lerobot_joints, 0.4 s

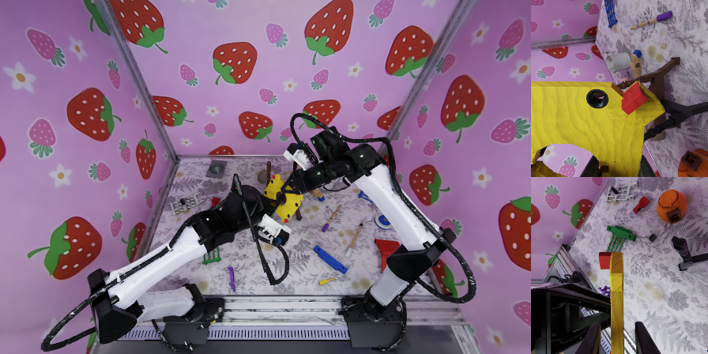R joints 35 97 117 -75 -32 12, 273 -9 350, 10 72 -69, 58 -61 -54, 26. L joints -50 66 64 -30 -5 95, 245 31 290, 59 -61 -53, -29 45 -84, 29. Camera -124 55 882, 64 0 -77, 0 -100 -1
{"right_j1.pos": 34.6, "right_j2.pos": 97.5, "right_j3.pos": 117.1, "right_j4.pos": -74.6, "right_j5.pos": -32.2, "right_j6.pos": 11.5, "right_grip.pos": 28, "left_j1.pos": -49.6, "left_j2.pos": 66.3, "left_j3.pos": 64.1, "left_j4.pos": -29.6, "left_j5.pos": -4.7, "left_j6.pos": 94.6, "left_grip.pos": 30}

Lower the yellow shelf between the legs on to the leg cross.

{"right_j1.pos": 34.8, "right_j2.pos": 96.7, "right_j3.pos": 116.9, "right_j4.pos": -74.2, "right_j5.pos": -30.9, "right_j6.pos": 11.6, "right_grip.pos": 28, "left_j1.pos": -49.6, "left_j2.pos": 66.3, "left_j3.pos": 64.1, "left_j4.pos": -29.6, "left_j5.pos": -4.7, "left_j6.pos": 94.5, "left_grip.pos": 0}
